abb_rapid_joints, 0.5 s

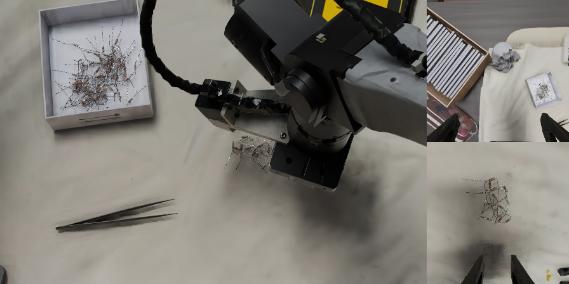R joints 51 102 65 -51 1 -30, 197 -67 36, 3 1 -100, 99 -15 3, 31. L joints 13 76 99 -83 5 12, 274 358 309, 50 1 -87, 0 -100 -2, 93. Camera -66 -36 797, 32 8 -94, 19 -98 -2
T_ROB_R: MoveAbsJ [51.3,101.5,64.9,-51.4,0.8,-29.9], vmax, fine, tool0;
T_ROB_R: g_MoveTo 31.0;
T_ROB_L: MoveAbsJ [12.8,76.0,98.5,-83.1,5.5,11.9], vmax, fine, tool0;
T_ROB_L: g_MoveTo 93.2;

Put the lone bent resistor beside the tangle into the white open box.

T_ROB_R: MoveAbsJ [51.6,101.9,64.6,-52.9,0.5,-30.3], vmax, fine, tool0;
T_ROB_R: g_MoveTo 29.9;
